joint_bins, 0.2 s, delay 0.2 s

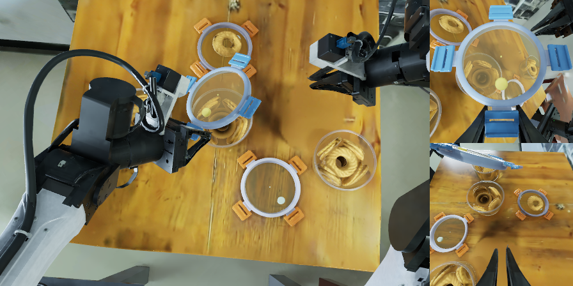R joints -7 127 115 -84 -46 -99, 423 -160 155, 3 73 -68, 100 -2 2, 9. L joints -16 79 51 -21 35 -11, 315 40 159, 37 -69 -62, -44 -72 54, 35. Camera 155 2 782, 23 1 -97, 7 -100 1

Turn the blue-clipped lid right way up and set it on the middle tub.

128 127 126 130 128 129 22 122 130 120 139 107 152 67
